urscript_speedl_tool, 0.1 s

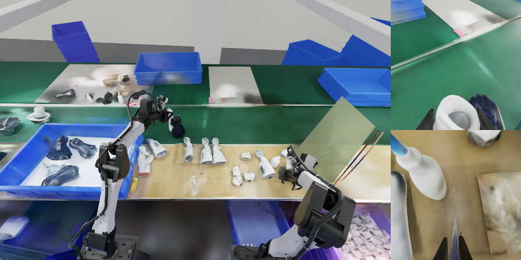R 475 801 399, 12 85 52, 98 -1 -22, 10. L -152 684 737, 57 42 71, 80 -9 -59, 41. Camera 846, 1 75 66, 100 -1 0

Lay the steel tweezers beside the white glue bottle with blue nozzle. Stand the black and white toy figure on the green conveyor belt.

speedl(in_tool([-0.005, -0.002, 0.004, -0.04, -0.01, -0.01]), a=5) # right
rq_move(172) # right
speedl(in_tool([0.003, -0.001, -0.002, 0.00, 0.00, 0.00]), a=5) # left
rq_move(32) # left
